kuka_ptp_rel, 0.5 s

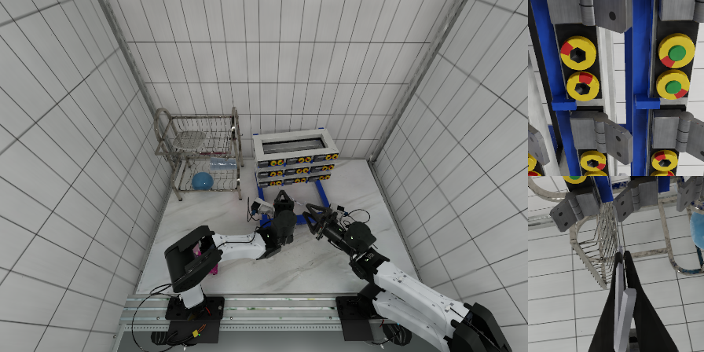R joints 33 49 19 30 -10 101, 259 -95 246, 73 69 -2, -14 13 -98, 43. L joints -61 99 55 43 -59 -90, 342 -13 246, 100 -3 -2, 2 -3 100, 4. Camera -115 57 887, 64 0 -77, 0 -100 0

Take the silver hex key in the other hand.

R: PTP_REL {A1 1.22, A2 10.57, A3 3.73, A4 6.71, A5 1.47, A6 -0.51}
R: GRIP(36.0)
L: PTP_REL {A1 0.00, A2 0.14, A3 -0.06, A4 0.00, A5 0.00, A6 0.00}
L: GRIP(0.0)
